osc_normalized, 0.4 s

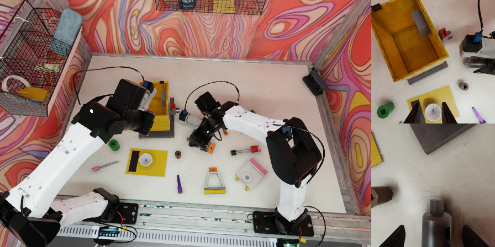R 289 14 36, -4 43 -90, 89 -39 -22, 61. L 266 175 227, 52 -19 -83, -34 -94 0, 25. Camera -87 24 853, 48 3 -88, 6 -100 0

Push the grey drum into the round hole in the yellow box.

[-0.005, 0.012, -0.024, 0.004, 0.000, -0.005, -0.32, -0.002, 0.005, -0.001, 0.000, 0.000, 0.000, 0.45]
